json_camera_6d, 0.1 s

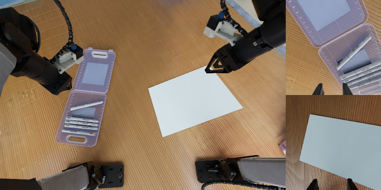R 210 -83 413, -34 27 90, 80 -42 43, 39. L -255 -35 456, -3 22 98, 81 58 -11, 26. Camera 560, 1 -36 -93
{"right": {"position": [0.210, -0.083, 0.413], "rotation": [-0.497, -0.864, 0.073, 0.799, -0.423, 0.428], "gripper": 0.039}, "left": {"position": [-0.255, -0.035, 0.456], "rotation": [0.591, -0.783, 0.195, 0.806, 0.582, -0.107], "gripper": 0.026}}

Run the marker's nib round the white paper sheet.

{"right": {"position": [0.210, -0.083, 0.412], "rotation": [-0.497, -0.865, 0.072, 0.799, -0.424, 0.428], "gripper": 0.040}, "left": {"position": [-0.252, -0.049, 0.447], "rotation": [0.592, -0.794, 0.142, 0.806, 0.589, -0.067], "gripper": 0.027}}
